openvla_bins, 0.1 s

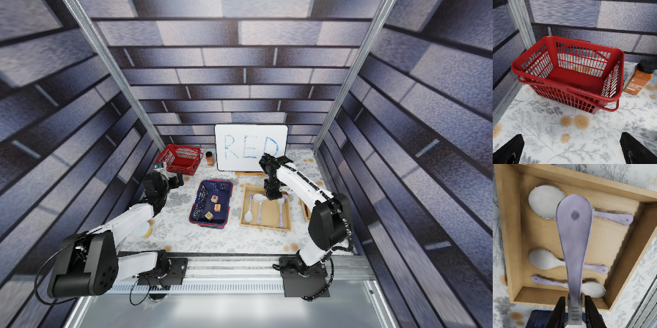R 121 165 719, 0 66 75, 10 75 -65, 20. L -401 61 776, -15 -42 89, 98 -15 9, 95. Camera 799, 0 -63 -77

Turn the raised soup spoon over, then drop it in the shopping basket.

128 128 128 128 128 128 0 128 128 128 128 128 128 255
